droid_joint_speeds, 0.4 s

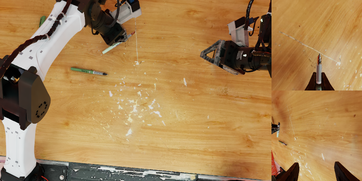R joints 0 106 80 -47 -35 13, 397 -204 104, 23 58 -78, -6 -80 -60, 61. L joints -19 137 119 -60 27 28, 459 66 56, 3 -50 -87, -77 -57 30, 10. Camera 157 -4 754, 18 2 -98, 9 -100 0

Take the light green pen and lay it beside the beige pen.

[0.18, -0.35, -0.88, 1.39, -0.53, 1.00, 0.33, 0.11, -0.52, -1.08, 1.17, 0.70, -1.30, 1.00]
